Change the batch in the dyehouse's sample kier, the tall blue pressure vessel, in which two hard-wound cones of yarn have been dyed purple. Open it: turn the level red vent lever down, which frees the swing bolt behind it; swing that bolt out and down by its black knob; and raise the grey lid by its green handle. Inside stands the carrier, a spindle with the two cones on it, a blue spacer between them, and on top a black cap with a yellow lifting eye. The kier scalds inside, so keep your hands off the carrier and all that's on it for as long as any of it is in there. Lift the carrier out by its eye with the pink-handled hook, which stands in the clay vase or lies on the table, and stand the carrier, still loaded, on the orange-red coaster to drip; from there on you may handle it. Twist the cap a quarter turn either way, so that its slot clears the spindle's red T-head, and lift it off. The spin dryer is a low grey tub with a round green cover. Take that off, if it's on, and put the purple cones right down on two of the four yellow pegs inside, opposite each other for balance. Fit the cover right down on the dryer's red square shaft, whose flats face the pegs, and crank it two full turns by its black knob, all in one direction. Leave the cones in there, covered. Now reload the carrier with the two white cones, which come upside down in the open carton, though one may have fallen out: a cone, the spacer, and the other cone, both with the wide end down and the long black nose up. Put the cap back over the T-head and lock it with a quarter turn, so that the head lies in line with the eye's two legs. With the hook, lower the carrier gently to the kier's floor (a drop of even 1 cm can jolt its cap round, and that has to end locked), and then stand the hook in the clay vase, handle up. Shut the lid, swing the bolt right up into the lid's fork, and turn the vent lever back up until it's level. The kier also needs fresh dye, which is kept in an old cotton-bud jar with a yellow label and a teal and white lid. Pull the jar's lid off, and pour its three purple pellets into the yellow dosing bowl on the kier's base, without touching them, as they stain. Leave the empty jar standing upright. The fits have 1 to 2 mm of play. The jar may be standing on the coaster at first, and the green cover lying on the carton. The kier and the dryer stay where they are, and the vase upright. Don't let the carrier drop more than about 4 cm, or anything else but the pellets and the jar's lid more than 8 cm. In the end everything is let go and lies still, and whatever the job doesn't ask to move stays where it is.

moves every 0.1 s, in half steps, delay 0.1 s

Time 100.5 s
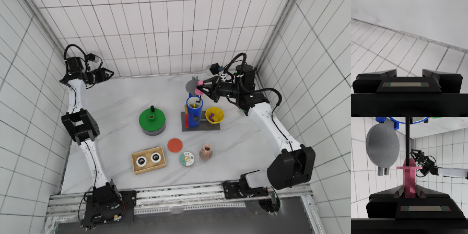C560 R522656378414526543455499411021 L410692430551553568417552521047

R506512500507498502490 L503496500
R506510500507498502490 L500496500
R506514500507498502490 L500496500
R506516500507498502490 L500496500
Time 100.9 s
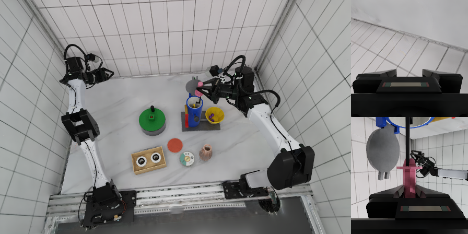C560 R522658378414526543455499411021 L410692430551553568417552521047

R506514500507498502490 L501496499
R504512501507498502490 L500496500
R504514501507498502490
R504516501507498502490
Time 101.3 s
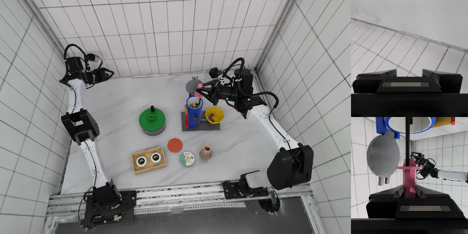C560 R522661378414526543455499411021 L410691430551553568417552521047

R506518500506498503490
R504518501506498503490
R504518501504498501490
R504516501
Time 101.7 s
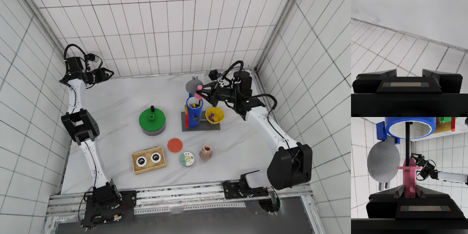C560 R522664378414526543455500411021 L410691430551553568417552521047

R504518501
R504520501
R504522501
R506528503
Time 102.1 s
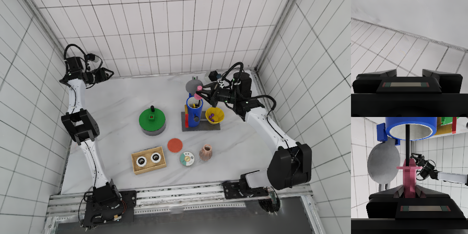C560 R522664378413525543456501410021 L410691430551553568417552521047

R504534501497498500490
R500500500500500500490
hold
hold
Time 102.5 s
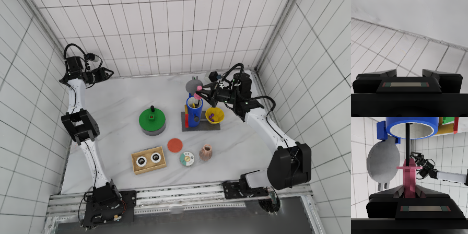C560 R521664378413523543456503410021 L410691430551553568417552521047

R506500503
R504500504
R504492501
R503484497496500499490
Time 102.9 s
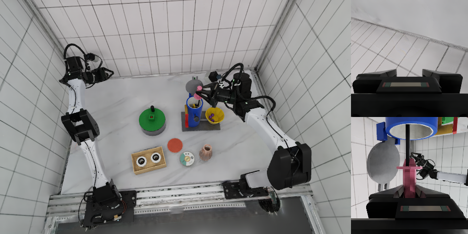C560 R521664378413524543456502410021 L410691430551553568417552521047

R506460500496504499490
R507442502496506499490
R514436509497522497490
R521440516497538497490
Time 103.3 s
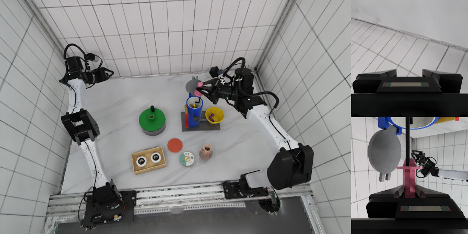C560 R522657379414525545454502411021 L410691430551553568417552521047

R525464514496550499490
R525482514497556503490
R527496516497554503490
R528508520497552503490
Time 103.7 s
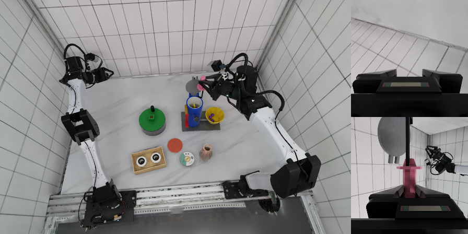C560 R525650380425525562437503423021 L410691430551553568417552521047

R527508519500556503490
R524504513501560504490
R521498505506564506490
R527490505507566507490
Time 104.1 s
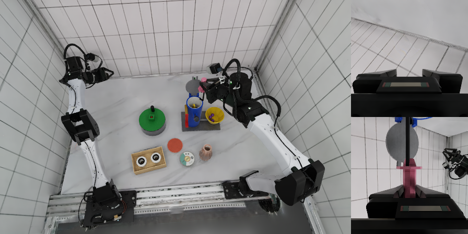C560 R527652380440529575422501437021 L410691430551553568417552521047

R530490507507564507490
R532492510507560507490
R530494507507564504490
R524494505506566503490
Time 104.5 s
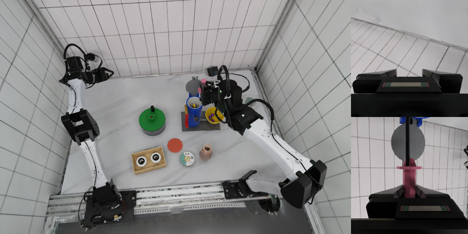C560 R527652378464528589408502462021 L410691430551553568417552521047

R518498502504568501490
R518500502504570501490
R517500500504572501490
R514500497504568501490
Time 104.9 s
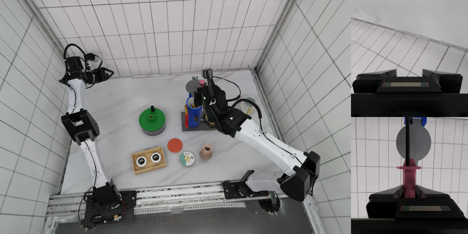C560 R526652377489527596401503487021 L410691430551553568417552521047

R516498499504556501490
R517502500504542501490
R514502500503532503490
R504504501503524503490
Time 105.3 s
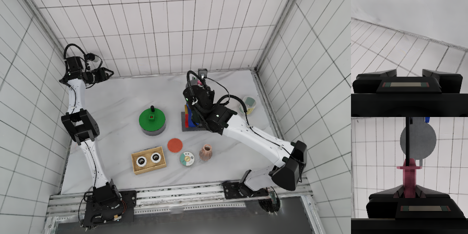C560 R526651376510526596400502510021 L410691430551553568417552521047

R494504503501518504490
R491508503500516503490
R496508501500512500490
R500510500501510499490
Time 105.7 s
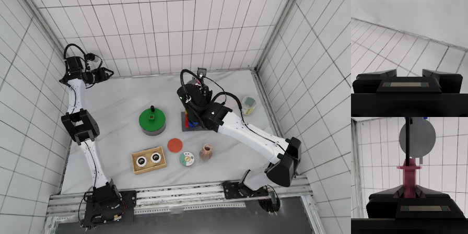C560 R525650377515526595401498516021 L410691430551553568417552521047

R504510499501508496490
R503510500501506496490
R503510500501506496490
R501510501501506496490
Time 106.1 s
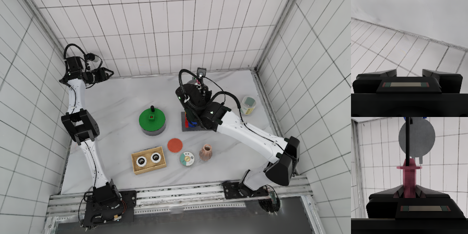C560 R525650377516526595402498517021 L410691430551553568417552521047

R501512501500504497490
R499512501
R500510500
R500508500
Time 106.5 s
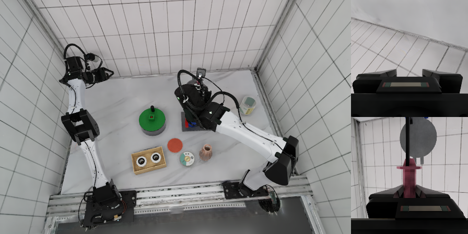C560 R525650377518525595402499519021 L410691430551553568417552521047

R500506500
hold
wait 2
R497506500
R497512500
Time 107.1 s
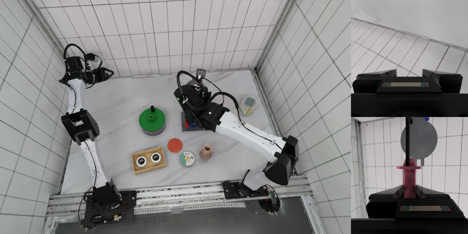C560 R525651376519526595402499520021 L410691430551553568417552521047

R496516499501496501490
R496514499
R497504497504496504490
R497494497504496504490
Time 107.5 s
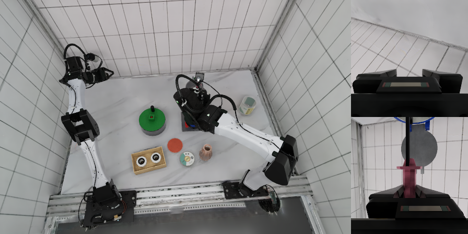C560 R525656376519527595402501519021 L410691430551553568417552521047

R499492499504496504490
R499494499504496504490
R500498497
R500494497
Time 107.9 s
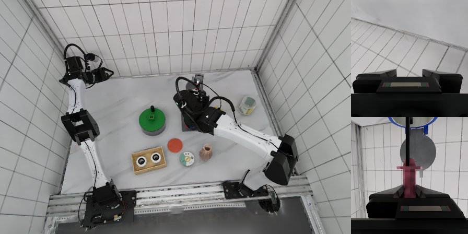C560 R524658377519526595402500519021 L410691430551553568417552521047

R500492497
R500490497
R500494497
R501496496
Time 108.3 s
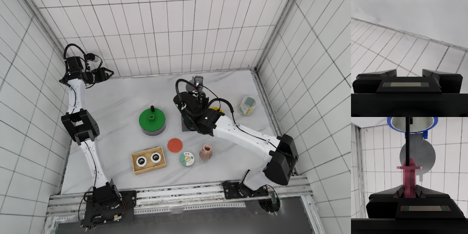C560 R524661377519526595402500519021 L410691430551553568417552521047

R501496496
R503496497
R500496497
R500492497
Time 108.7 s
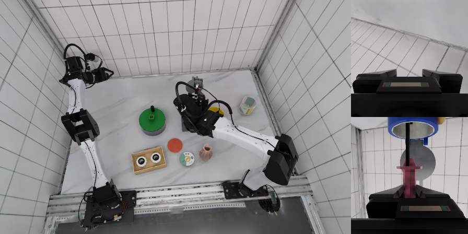C560 R524664377519526595402501519021 L410691430551553568417552521047

R500492497
R501498496
R500500500500500500490
R500500500500500500490
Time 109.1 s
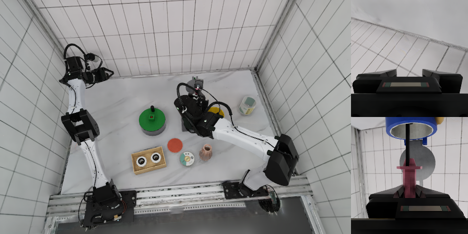C560 R524664377519525595402498520021 L410691430551553568417552521047

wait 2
R501492499497500497490
R504482496494500494490
R499462496494496494490
R493440498496494496490
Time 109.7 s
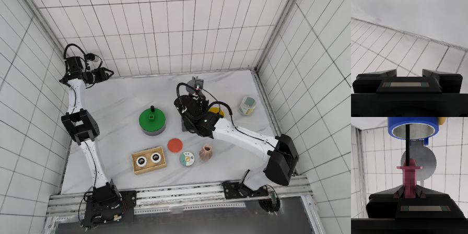C560 R525664377519525595402500520021 L410691430551553568417552521047

R483424500496476499490
R475420500494460500490
R477444497496446499490
R482454493501438501490
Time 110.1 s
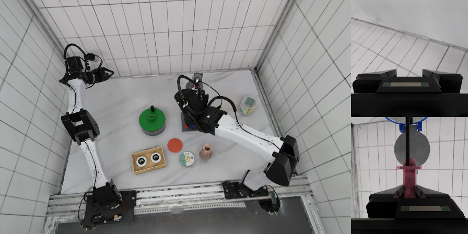C560 R521655377510527596401500511021 L410691430551553568417552521047

R486462494506442503490
R479470495508446503490
R479476495508444500490
R489482494507446499490
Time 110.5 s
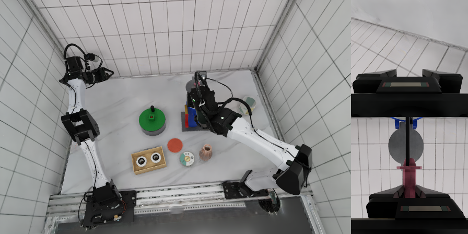C560 R521654376488529595401500488021 L410691430551553568417552521047

R499478493507450499490
R496464493510464504490
R494460494511474506490
R497460497511484506490
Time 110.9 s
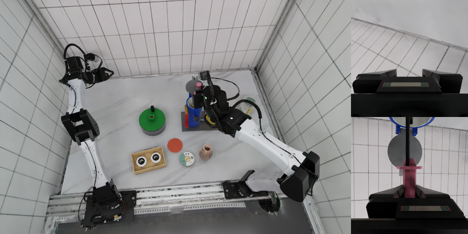C560 R523656377474531591404502471021 L410691430551553568417552521047

R506462500511490506490
R507460502511492506490
R506460500511494506490
R503460497511492506490
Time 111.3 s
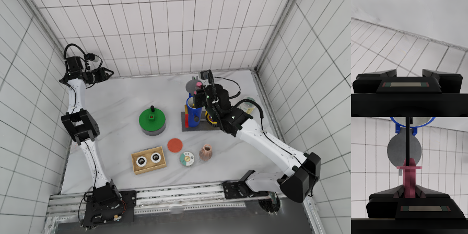C560 R523656377472532590405503469021 L410691430551553568417552521047

R501460496513492507490
R501460496513494507490
R501460496513494507490
R500460497513494507490
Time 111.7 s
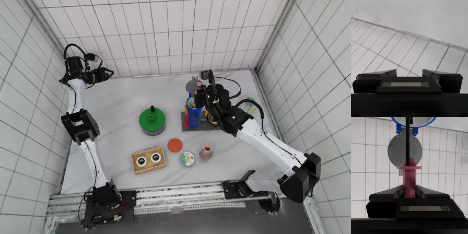C560 R524656377471531590405503469021 L410691430551553568417552521047

R500464497510494507490
R499476499507496504490
R497490500
R496498501
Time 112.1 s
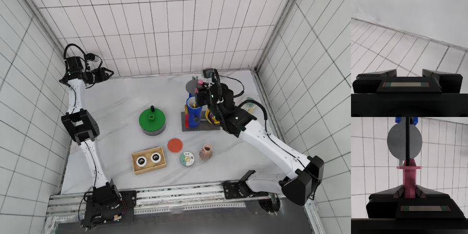C560 R524651377469526591406502467021 L410691430551553568417552521047

hold
hold
hold
R486502494499484501490
R472502488497468503490
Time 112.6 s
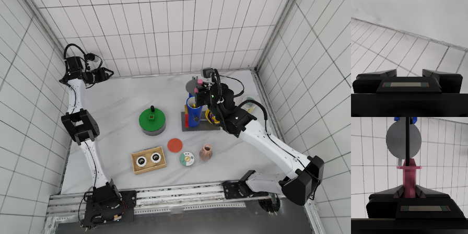C560 R524651377467526591406501466021 L410691430551553568417552521047

R472502485499452501490
R473502478499444501490
R476500476501444501490
R472500471501444501490
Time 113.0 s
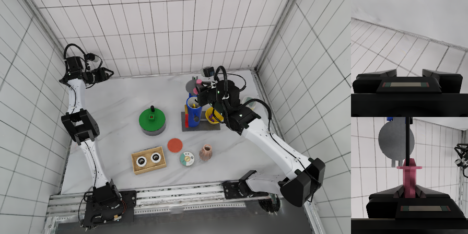C560 R522651377452527583413500450021 L410691430551553568417552521047

R475502474500442500490
R480504480500438500490
R486508483497434500490
R486512483496432499490
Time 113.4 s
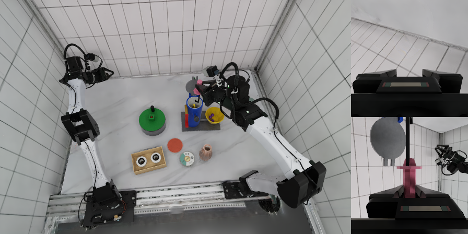C560 R522651376433525570428500431021 L410691430551553568417552521047

R483510480494436500490
R483510471493440498490
R488512479493440498490
R496516487493438498490
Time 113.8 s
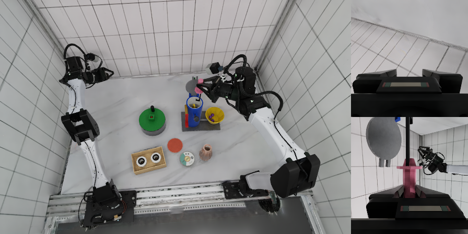C560 R522651377417525551448500415021 L410691430551553568417552521047

R501516499494452497490
R501516496493466496490
R497512486493478496490
R496514484493484498490
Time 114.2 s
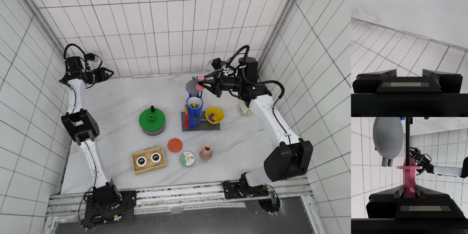C560 R523651380410525536464504407021 L410691430551553568417552521047

R496524487492490500490
R497536491490492501490
R497542491487494501490
R497544491486494500490
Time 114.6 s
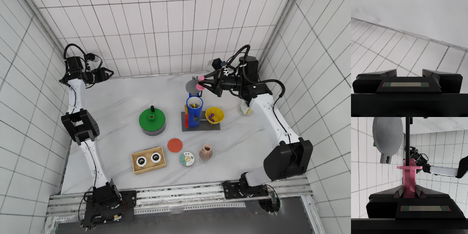C560 R523651379409525534467507406021 L410691430551553568417552521047

R499536490487496501490
R499528490489496500490
R499526490487496501490
R499518490490496501490
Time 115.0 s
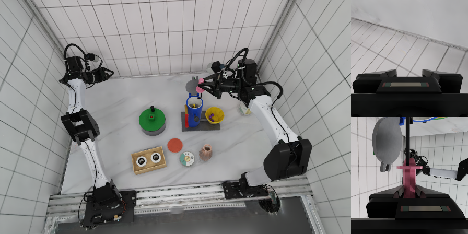C560 R523654379409525533467506406021 L410691430551553568417552521047

R499518490490496501490
R499518490489496500490
R499518490487496501490
R499516490487496501490
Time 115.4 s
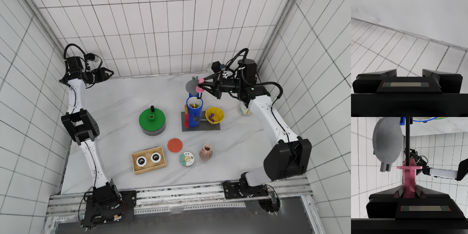C560 R523654379409525533467506406021 L410691430551553568417552521047

R499518490489496500490
R499516493490498498490
R499512496493498498490
R500508500
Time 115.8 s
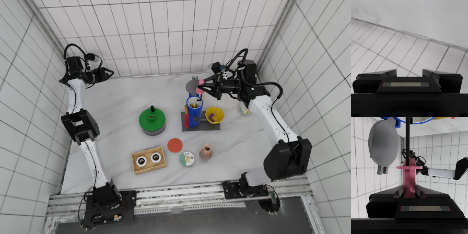C560 R522656378408526531469503405021 L410691430551553568417552521047

R499506501
hold
hold
hold
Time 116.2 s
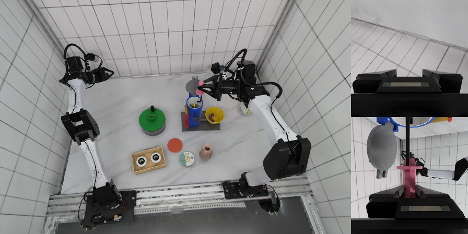C560 R522657378408527530469501405021 L410691430551553568417552521047

R500496503
R501496501
R500496500
R500496500
R500494500
R500496500
R500494500
R500496500
R500496500
R500496500
R501500501501502501490
R501506501504502501490
R500512503
R501518501
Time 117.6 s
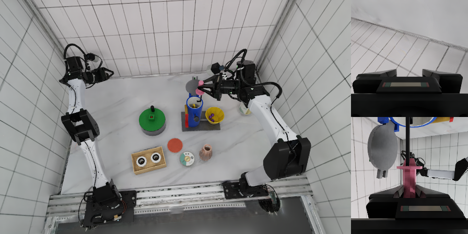C560 R522657378408527530469502405021 L410691430551553568417552521047

R501520501501504501490
R501512501
R501512501
R501510501
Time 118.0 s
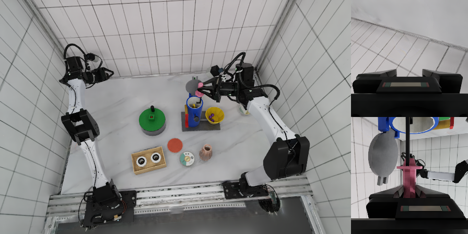C560 R522660378408527530469502405021 L410691430551553568417552521047

R501516501
R501514499
R501514499
R501514499
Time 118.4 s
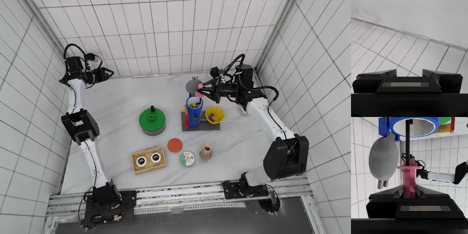C560 R522662379408526530469502405021 L410691430551553568417552521047

R501516499
R501516499
R500516500
R500516500
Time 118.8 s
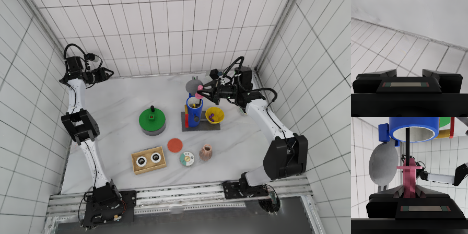C560 R522665378408526530469502405021 L410691430551553568417552521047

R501510501
R500514500
R501516499
R501522499
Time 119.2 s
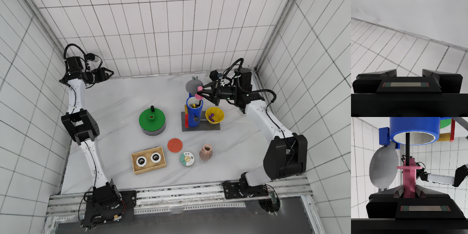C560 R522667378408526530469503405021 L410691430551553568417552521047

R501520499497504500490
R500512500
R501508501
R501506501
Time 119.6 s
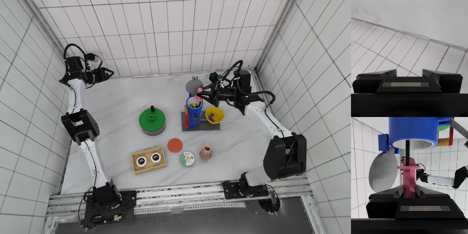C560 R522669378408526530469502405021 L410691430551553568417552521047

R500508500
R500508500
R500508500
R501506501
hold
